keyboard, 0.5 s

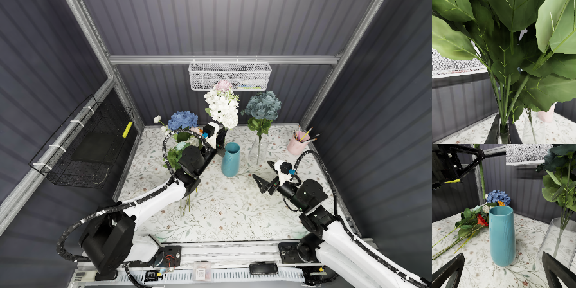R 190 563 321, -65 4 76, 76 2 65, 94. L 30 441 426, 56 -22 80, 82 0 -58, 8. Camera 790, 0 78 63, 100 0 0

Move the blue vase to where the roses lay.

R> d1 r5 s1 i1 j1 L> d23 w9 x8
